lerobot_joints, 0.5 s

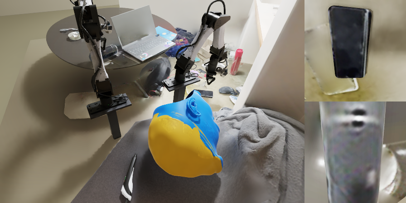R joints 171 108 101 -80 9 66, -358 -147 447, -3 16 -99, 97 25 1, 91. L joints 99 128 54 -18 0 45, -50 532 157, 0 -2 -100, 81 -59 1, 92. Camera 709 -318 1007, -62 31 -72, 45 89 0
{"right_j1.pos": 171.0, "right_j2.pos": 108.2, "right_j3.pos": 100.6, "right_j4.pos": -79.6, "right_j5.pos": 9.4, "right_j6.pos": 66.5, "right_grip.pos": 99, "left_j1.pos": 99.4, "left_j2.pos": 127.8, "left_j3.pos": 54.3, "left_j4.pos": -18.0, "left_j5.pos": 0.4, "left_j6.pos": 45.2, "left_grip.pos": 100}

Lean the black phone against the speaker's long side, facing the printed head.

{"right_j1.pos": 171.0, "right_j2.pos": 108.2, "right_j3.pos": 100.6, "right_j4.pos": -79.6, "right_j5.pos": 9.4, "right_j6.pos": 66.5, "right_grip.pos": 100, "left_j1.pos": 102.2, "left_j2.pos": 133.3, "left_j3.pos": 52.9, "left_j4.pos": -10.6, "left_j5.pos": 0.3, "left_j6.pos": 48.0, "left_grip.pos": 100}
